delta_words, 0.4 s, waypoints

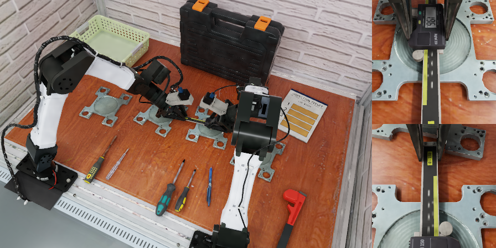R 89 857 651, -67 71 22, 29 -1 96, 37. L -9 860 677, 74 63 -22, -29 1 -96, 16. Camera 882, 0 80 60, 100 0 0

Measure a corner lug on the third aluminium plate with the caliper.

R right 1 down 5 near 5 tipnear 1 cw 1 close 16 L left 4 down 4 near 3 tipnear 1 close 16
